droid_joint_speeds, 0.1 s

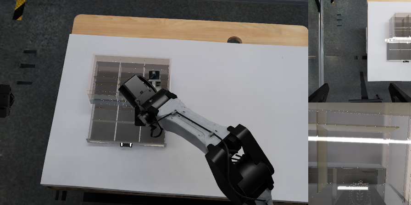R joints 45 125 94 -44 16 41, 367 -7 31, 37 -1 -93, 3 -100 2, 33. L joints 12 77 96 -83 7 11, 277 350 297, 45 -2 -89, -2 -100 1, 95. Camera -57 -26 1050, 41 2 -91, 5 -100 0

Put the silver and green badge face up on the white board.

[0.02, 0.02, 0.04, -0.08, 0.04, 0.04, 0.71, 0.00, 0.00, 0.00, 0.00, 0.00, 0.00, 0.00]
